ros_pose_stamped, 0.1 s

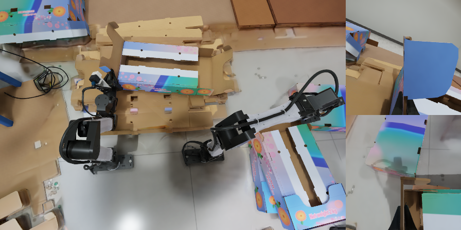R 112 -652 269, 18 -68 -71, -98 -13 -13, 3. L 388 192 232, 98 -7 16, -13 -90 41, 3. Camera -151 -29 1017, 36 -6 -93, -8 -100 3
right_pose: {position: {x: 0.1119, y: -0.6516, z: 0.2692}, orientation: {x: 0.680, y: -0.626, z: 0.323, w: 0.204}}
right_gripper: {position: 0.0031}
left_pose: {position: {x: 0.3885, y: 0.1921, z: 0.2320}, orientation: {x: 0.638, y: 0.115, z: 0.738, w: 0.190}}
left_gripper: {position: 0.0031}

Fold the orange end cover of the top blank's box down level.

right_pose: {position: {x: 0.1001, y: -0.6541, z: 0.2661}, orientation: {x: 0.672, y: -0.634, z: 0.346, w: 0.163}}
right_gripper: {position: 0.0000}
left_pose: {position: {x: 0.3885, y: 0.1920, z: 0.2319}, orientation: {x: 0.638, y: 0.114, z: 0.737, w: 0.190}}
left_gripper: {position: 0.0000}
